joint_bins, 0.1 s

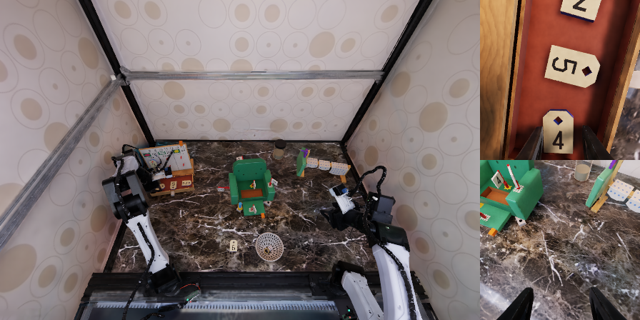R joints -17 42 41 -50 -30 -33, 222 -281 177, 66 34 -67, 47 -88 1, 55. L joints 26 132 104 -62 17 97, 419 457 24, 14 -27 -95, -94 -35 -4, 41. Camera -123 63 884, 64 -1 -77, -1 -100 1

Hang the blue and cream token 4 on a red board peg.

128 128 128 128 128 128 147 128 128 128 128 128 128 111
